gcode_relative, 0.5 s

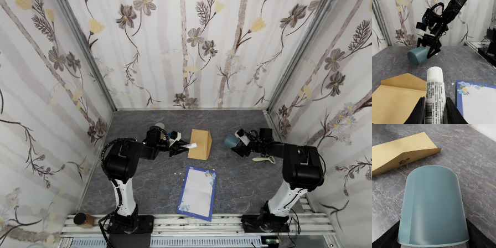R 400 -247 63, 51 59 -62, 78 -62 5, 71. L 344 52 134, 1 -99 -13, -100 -1 0, 24. Camera -132 57 900, 64 0 -77, -1 -100 0

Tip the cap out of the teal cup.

T1 G91 G1 X-8.6 Y-7.1 Z-11.0 A8.1 B-5.9 C-0.5 S59.9
T2 G91 G1 X0.0 Y0.0 Z0.0 A0.0 B0.0 C0.0 S0.0
